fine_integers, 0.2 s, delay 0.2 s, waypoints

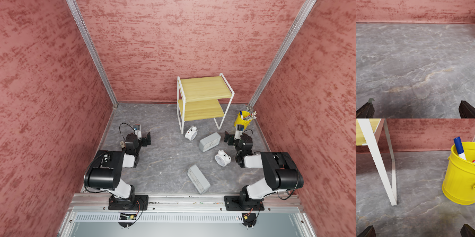R 391 -313 97, 95 -1 -31, -1 -100 0, 87. L 383 286 85, 93 -5 -35, -4 -100 4, 91. Camera -138 66 881, 64 -2 -77, 0 -100 2
39133,-31256,9744,25374,-213,18442,8738,38304,28625,8479,25426,-200,17537,9080

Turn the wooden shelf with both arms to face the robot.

40865,-29483,15569,25158,916,19622,7167,38759,23411,11584,25556,302,18527,8208
